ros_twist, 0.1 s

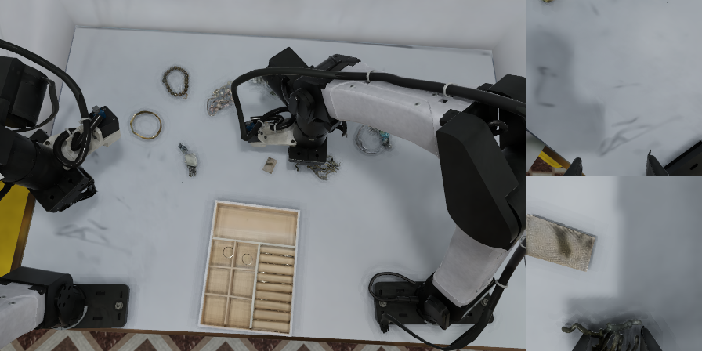R 276 -99 13, 1 0 -100, 100 -10 1, 30. L 180 265 132, 11 -11 -99, -71 -70 0, 40. Camera -1 2 702, 32 -3 -95, -1 -100 3

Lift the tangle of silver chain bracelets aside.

right_twist: {linear: {x: 0.013, y: 0.013, z: 0.076}, angular: {x: 0.02, y: 0.15, z: -0.08}}
right_gripper: {position: 0.000}
left_twist: {linear: {x: 0.000, y: 0.000, z: 0.000}, angular: {x: 0.00, y: 0.00, z: 0.00}}
left_gripper: {position: 0.040}
